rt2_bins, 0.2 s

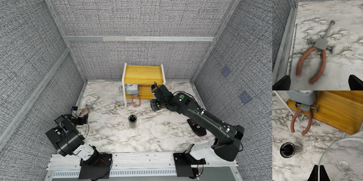R 270 -66 279, 56 25 -79, 37 -93 -4, 4. L 302 472 73, 86 -7 -50, -7 -100 1, 92. Camera -135 58 882, 65 -2 -76, -1 -100 1

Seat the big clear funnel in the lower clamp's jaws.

0 126 149 137 128 121 143 255 128 128 128 128 128 128 0
